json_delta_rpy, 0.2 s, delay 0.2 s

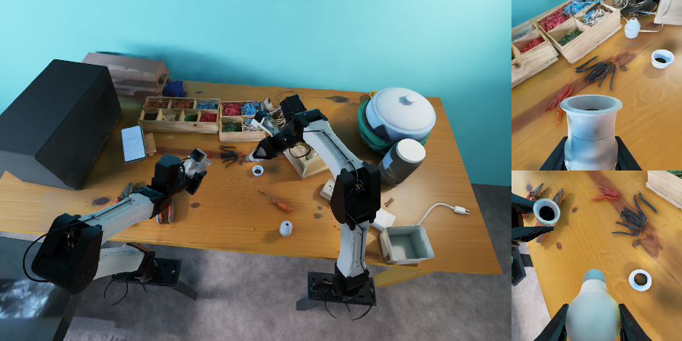R 377 -18 177, -3 68 -74, 75 -47 -47, 45. L 329 187 112, 75 -33 -57, -52 -83 -19, 40. Camera -133 -33 935, 50 3 -86, 8 -100 2

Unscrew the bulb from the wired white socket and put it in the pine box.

{"right": {"position": {"x": 10.2, "y": -17.4, "z": 1.4}, "rotation": {"roll": -1.5, "pitch": 1.4, "yaw": -8.0}, "grip": 0.44}, "left": {"position": {"x": 0.1, "y": 16.7, "z": -2.6}, "rotation": {"roll": 0.0, "pitch": 5.4, "yaw": 6.1}, "grip": 0.31}}
